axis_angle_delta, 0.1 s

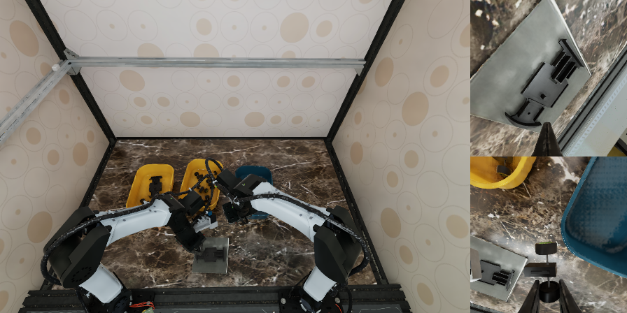R 249 -69 115, 19 8 -98, 40 -91 0, 20. L 147 61 45, -31 -38 -87, -60 -63 49, 0. Camera -116 -44 866, 65 -2 -76, -2 -100 2

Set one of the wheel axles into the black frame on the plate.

right position: -6.1 2.1 0.1; rotation: 0.10 -0.40 -0.91 17.5; gripper: 1.6
left position: 0.0 0.0 0.0; rotation: -0.47 -0.67 -0.57 0.1
